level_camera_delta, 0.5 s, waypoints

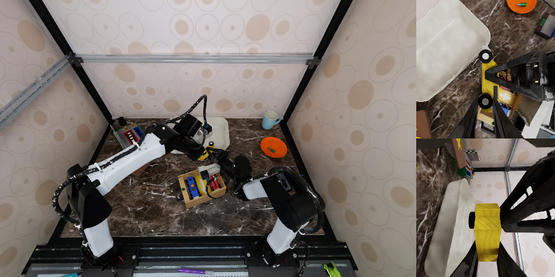R 8 620 438, -71 1 70, 0 -100 1, 26. L -31 593 415, 37 85 37, 71 0 -71, 24. Camera 795, 1 77 64, 100 -1 0

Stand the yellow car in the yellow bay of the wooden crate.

R500500500500501500486 L498498501500499500514
